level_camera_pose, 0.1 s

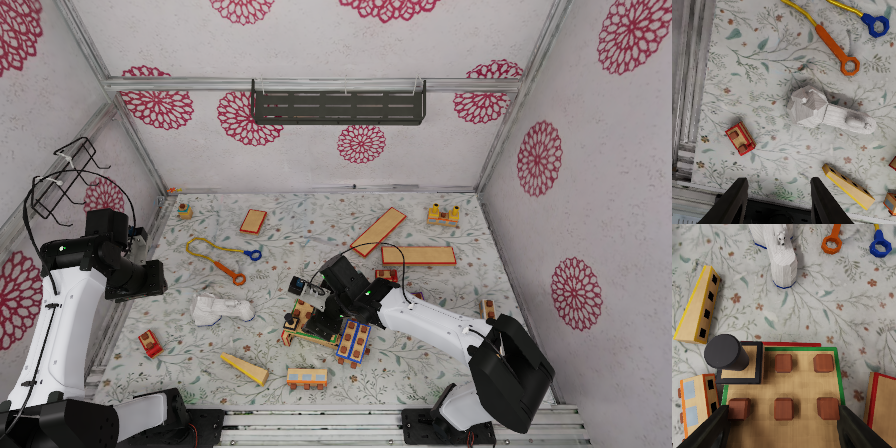R -68 765 348, -62 77 17, 29 2 96, 77. L -416 666 366, -6 95 29, 98 0 20, 45. Camera 890, -1 77 63, 100 1 0
R483691337438577517529502596077 L396667342494595529598500520045

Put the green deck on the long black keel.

R484691336437575521532500595036 L396667342494595530598500520046
